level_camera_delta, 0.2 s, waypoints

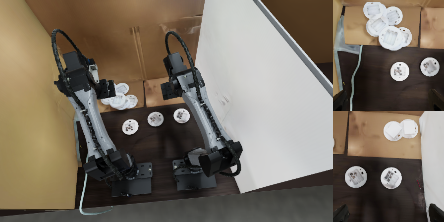R 33 643 448, -2 88 47, 98 -7 17, 93. L -278 603 417, -8 89 46, 98 -1 18, 93. Camera 923, -2 88 48, 100 3 0

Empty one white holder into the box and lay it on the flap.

R501517504513488488500 L482496468507494502500
